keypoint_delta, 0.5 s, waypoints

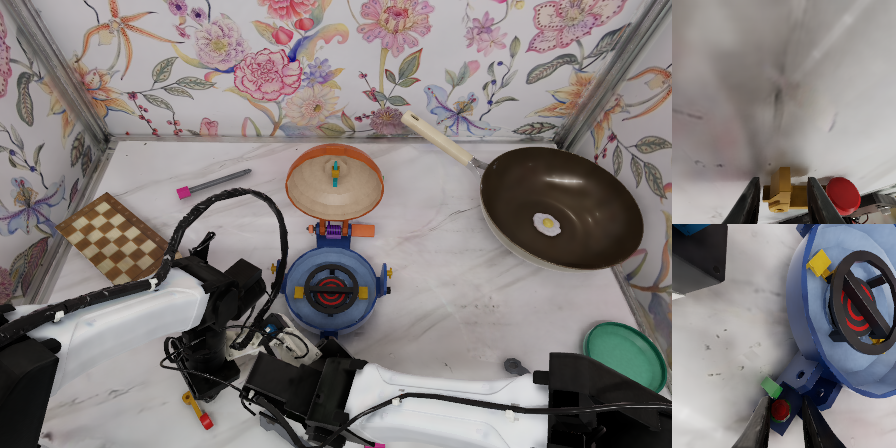R -15 656 200, -4 80 59, 71 -39 58, 25. L -202 677 159, -19 95 -25, 62 -8 -78, 35. Camera 696, 1 81 58, 100 -1 0

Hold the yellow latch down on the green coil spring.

R500504499499501496498502497 L500501503505501499499501506
